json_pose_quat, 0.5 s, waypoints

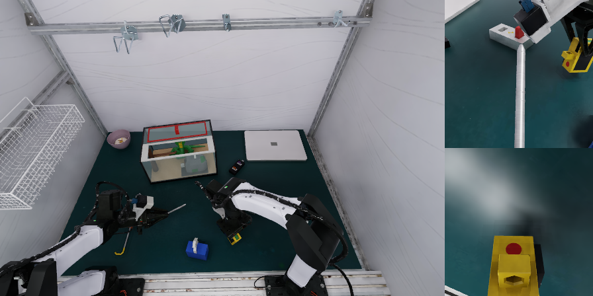R 159 -105 71, -15 -1 -99, 58 -81 -8, 26. L 213 145 124, 24 -93 -26, -97 -25 0, 16. Camera -129 -75 856, 67 0 -74, -2 -100 -2
{"right": {"position": [0.159, -0.105, 0.071], "rotation": [0.018, -0.949, -0.307, 0.075], "gripper": 0.026}, "left": {"position": [0.213, 0.145, 0.124], "rotation": [0.374, 0.629, -0.487, 0.478], "gripper": 0.016}}

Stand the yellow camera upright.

{"right": {"position": [0.177, -0.084, 0.079], "rotation": [0.121, -0.909, -0.393, -0.073], "gripper": 0.000}, "left": {"gripper": 0.000}}
